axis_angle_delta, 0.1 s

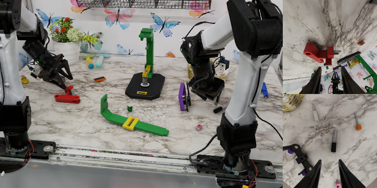R 279 -249 60, 37 -27 -89, -61 -79 -2, 41. L 315 267 70, 20 -50 -84, 92 -20 34, 43. Camera -722 -154 617, 87 12 -48, 14 -99 0

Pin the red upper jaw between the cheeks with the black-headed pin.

right position: 0.3 -1.3 -1.2; rotation: -0.44 -0.15 -0.89 5.6; gripper: 4.2
left position: -0.5 0.0 0.2; rotation: -0.05 0.80 0.60 0.9; gripper: 4.4
